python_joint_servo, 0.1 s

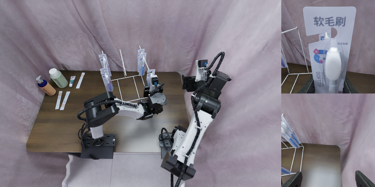R joints -30 44 61 -48 -32 -17, 244 -266 337, 90 10 -43, 11 -99 0, 79. L joints -70 101 51 49 -80 -1, 285 -68 238, 99 17 0, 17 -98 -2, 41. Camera -183 -11 907, 50 -1 -87, 0 -100 1
right.servo_j([-0.517, 0.760, 1.069, -0.837, -0.555, -0.293])
right.gripper.move(0.079)
left.servo_j([-1.218, 1.764, 0.888, 0.850, -1.392, -0.009])
left.gripper.move(0.041)

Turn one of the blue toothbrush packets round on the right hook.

right.servo_j([-0.514, 0.760, 1.069, -0.836, -0.543, -0.289])
right.gripper.move(0.080)
left.servo_j([-1.200, 1.784, 0.888, 0.870, -1.394, 0.008])
left.gripper.move(0.037)
